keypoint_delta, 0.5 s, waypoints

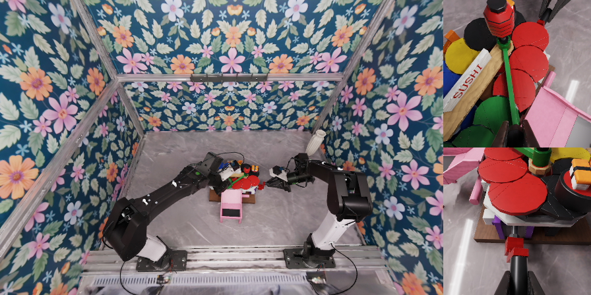R 239 804 431, -83 55 4, 6 2 100, 15. L 31 727 395, 57 77 29, 45 0 -89, 14. Camera 883, 0 77 64, 100 0 0

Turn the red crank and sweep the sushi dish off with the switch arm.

R499502503498496510497495496 L500500500497500506502500494
